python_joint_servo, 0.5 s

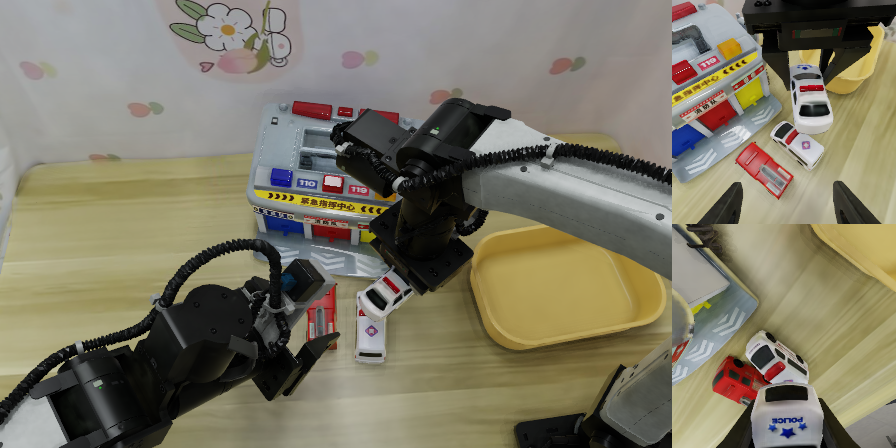R joints 43 96 77 -73 -4 101, 207 -102 130, -6 4 -100, -84 -53 3, 38. L joints -62 59 31 -6 -3 -1, 161 23 161, 43 -71 -55, -86 -51 -1, 63. Camera -47 25 752, 48 -7 -88, -14 -99 0
right.servo_j([0.752, 1.672, 1.352, -1.268, -0.070, 1.756])
right.gripper.move(0.038)
left.servo_j([-1.084, 1.028, 0.544, -0.104, -0.046, -0.018])
left.gripper.move(0.063)

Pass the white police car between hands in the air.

right.servo_j([0.782, 1.710, 1.370, -1.218, -0.059, 1.832])
right.gripper.move(0.000)
left.servo_j([-1.110, 1.068, 0.532, -0.033, -0.059, -0.034])
left.gripper.move(0.062)
